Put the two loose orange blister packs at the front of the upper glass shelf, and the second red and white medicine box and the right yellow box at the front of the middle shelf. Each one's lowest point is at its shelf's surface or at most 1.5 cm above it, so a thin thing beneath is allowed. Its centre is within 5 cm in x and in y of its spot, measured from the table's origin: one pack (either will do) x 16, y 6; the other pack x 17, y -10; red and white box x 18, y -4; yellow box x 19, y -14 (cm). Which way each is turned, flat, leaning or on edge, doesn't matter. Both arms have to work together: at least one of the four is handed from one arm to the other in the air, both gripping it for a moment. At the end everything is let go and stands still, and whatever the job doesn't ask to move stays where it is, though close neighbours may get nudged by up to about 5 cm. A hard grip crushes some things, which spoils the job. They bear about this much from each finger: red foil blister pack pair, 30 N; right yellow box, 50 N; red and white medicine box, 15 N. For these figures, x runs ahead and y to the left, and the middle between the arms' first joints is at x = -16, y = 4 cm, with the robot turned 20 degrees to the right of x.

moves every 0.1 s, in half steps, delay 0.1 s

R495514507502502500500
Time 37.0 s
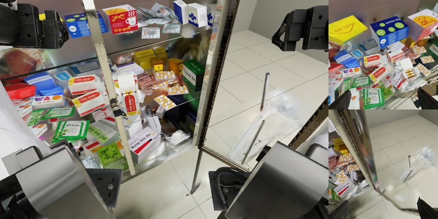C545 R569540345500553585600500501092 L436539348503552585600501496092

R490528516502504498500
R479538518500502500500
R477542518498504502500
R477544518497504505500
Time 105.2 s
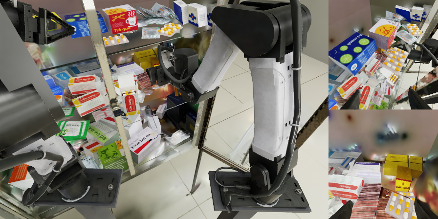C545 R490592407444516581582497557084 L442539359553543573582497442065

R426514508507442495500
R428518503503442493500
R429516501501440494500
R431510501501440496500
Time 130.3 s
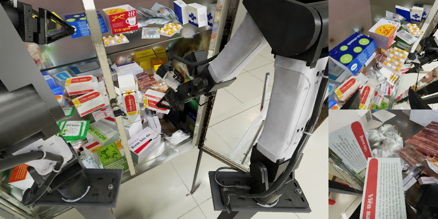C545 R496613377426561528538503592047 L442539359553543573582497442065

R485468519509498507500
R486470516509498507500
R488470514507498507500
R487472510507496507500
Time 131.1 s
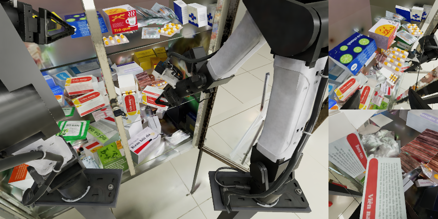C545 R494610379425560530538501592047 L442539359553543573582497442065

R498490498
R498492498
R500492500
R500494500
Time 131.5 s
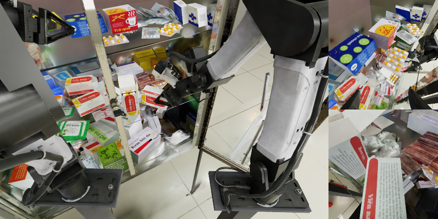C545 R494610379425559529537501593047 L442539359553543573582497442065

hold
hold
hold
hold
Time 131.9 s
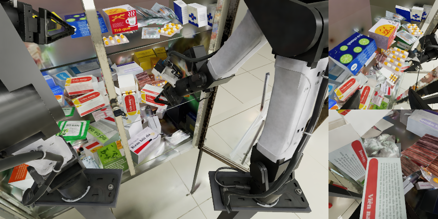C545 R494609379424558530537501593047 L442539359553543573582497442065

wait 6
R514494500500498502500
R528486500
R532486497
R536492500502500502500
R528502498
R521510495
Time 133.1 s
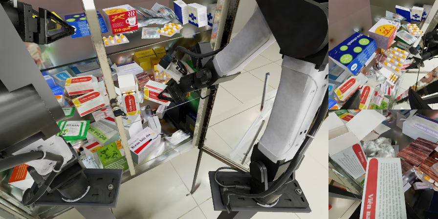C545 R497605380423556531538501593047 L442539359553543573582497442065

R513518494
R509526492498498498500
R507530491
R507532491493498497500
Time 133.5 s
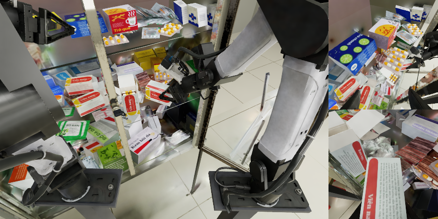C545 R498605380423555532538500593047 L442539359553543573582497442065

R504538489491498495500
R502544489491498493500
R503542491491498493500
R503542495493500493500
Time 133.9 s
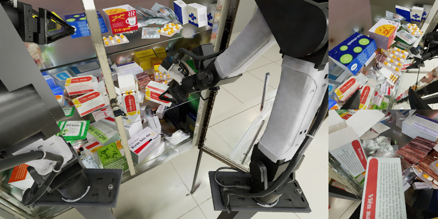C545 R498607380423555531538500593047 L442539359553543573582497442065

R500540498495500493500
R500536498497500492500
R504534497497500492500
R506530501497500494500
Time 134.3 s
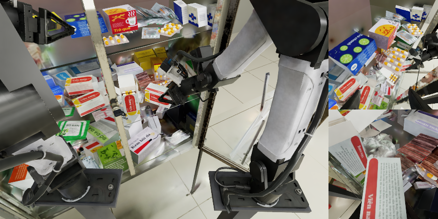C545 R497608380423556530537500593047 L442539359553543573582497442065

R506530499495500495500
R506530499495500495500
R506530499495500495500
R506522501
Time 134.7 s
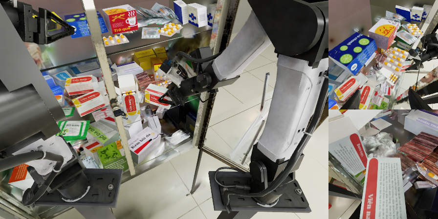C545 R498610379423557529537502593047 L442539359553543573582497442065

R505512503
R503504504
hold
hold
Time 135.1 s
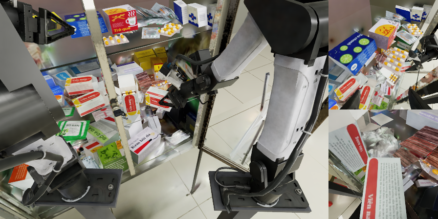C545 R498612379424558529536502593047 L442539359553543573582497442065

hold
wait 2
R500498502500502500520
R500498502500502500520
R502498500500502498510
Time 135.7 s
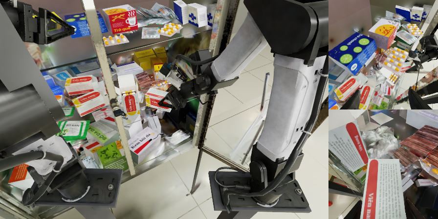C545 R498612379424558529537502593066 L442539359553543573582497442065

R504496497498500498500
R512484496498504498500
R516466497500506498500
R520444501504510499500
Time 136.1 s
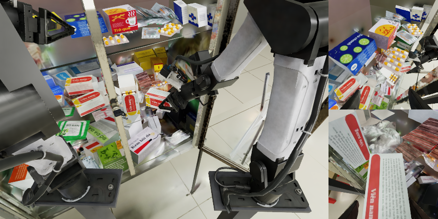C545 R499613377426562526537505593066 L442539359553543573582497442065

R525428504509516503500
R534424495509522505500
R541432477505526503500
R548452460500530502500
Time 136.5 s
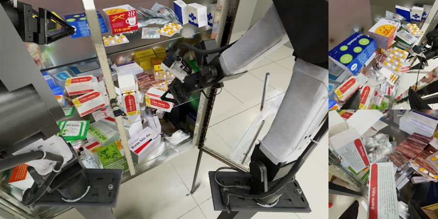C545 R502600377427558536544500590066 L442539359553543573582497442065

R550464456500534502500
R539486467496528503500
R525502482494518501500
R515514490492512499500
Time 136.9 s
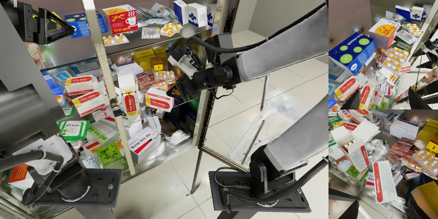C545 R507594373431556546554498584066 L442539359553543573582497442065

R512516488494508499500
R510514486494506499500
R510514484494504499500
R506506489
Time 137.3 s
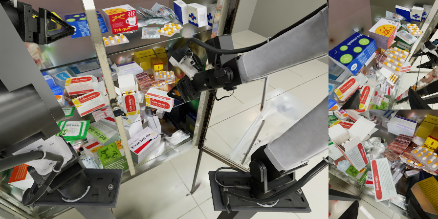C545 R508596372432558546556500583066 L442539359553543573582497442065

R503502495
hold
hold
hold
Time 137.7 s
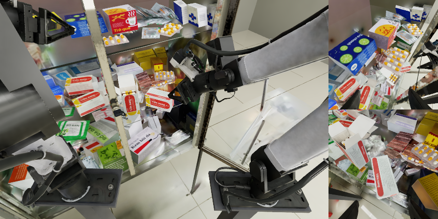C545 R509596372433558546557500582066 L442539359553543573582497442065

hold
hold
hold
hold
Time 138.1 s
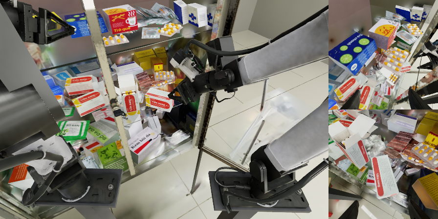C545 R509596372433558546557500582066 L442539359553543573582497442065

hold
hold
hold
hold
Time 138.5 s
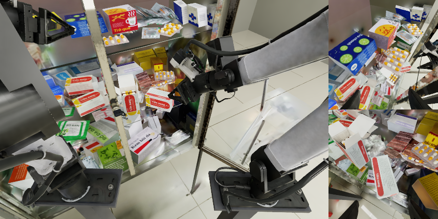C545 R509596372433558546557500582066 L442539359553543573582497442065

hold
hold
hold
hold
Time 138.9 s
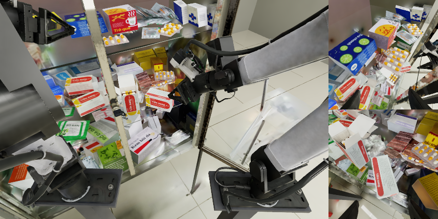C545 R509596372433558546557500582066 L442539359553543573582497442065

done
